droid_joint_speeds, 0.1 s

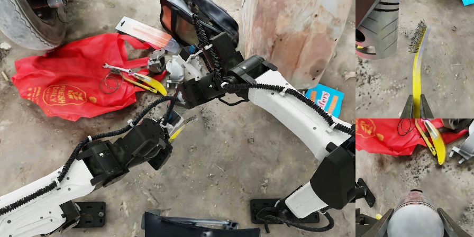R joints 34 103 82 -45 -30 11, 303 -9 144, 2 61 -79, 49 -70 -53, 57. L joints -56 72 42 -20 1 -12, 189 30 118, 36 -55 -75, -72 -68 15, 9. Camera 32 38 834, 29 -5 -96, -2 -100 4

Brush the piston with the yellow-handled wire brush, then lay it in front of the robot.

[0.00, 0.00, 0.00, 0.00, 0.00, 0.00, 0.82, 0.00, 0.00, 0.00, 0.00, 0.01, 0.02, 1.00]
